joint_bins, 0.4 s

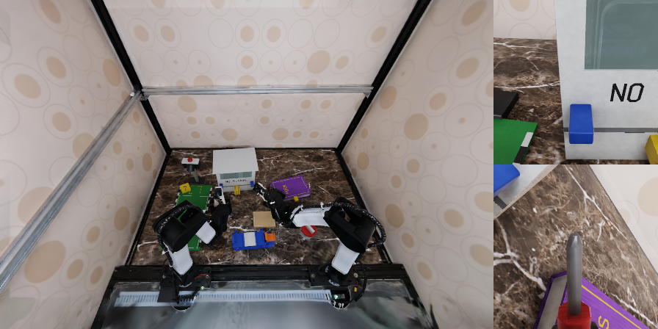R joints 47 102 43 25 40 -30, 368 -70 94, 90 4 -42, 36 -59 72, 15. L joints -37 101 17 68 -42 -11, 343 183 91, 97 9 -21, 10 -100 0, 45. Camera -130 60 887, 64 -1 -76, -1 -100 0

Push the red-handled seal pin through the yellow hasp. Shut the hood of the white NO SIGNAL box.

128 131 129 134 129 118 23 131 123 127 117 144 136 123
